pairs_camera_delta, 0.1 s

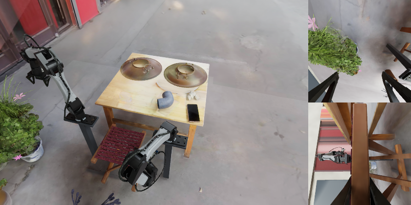R -119 311 1196, -63 -53 57, 1 73 68, 31. L -790 -131 1289, -16 76 63, 98 19 2, 92. Camera 1408, -1 -73 -69

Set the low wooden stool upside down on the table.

R: position x=+1 y=-1 z=+3 rotation rx=+0.4 ry=+0.5 rz=+0.0 grip=-31 | L: position x=-12 y=+41 z=-68 rotation rx=-11.0 ry=-2.3 rz=+1.6 grip=+1
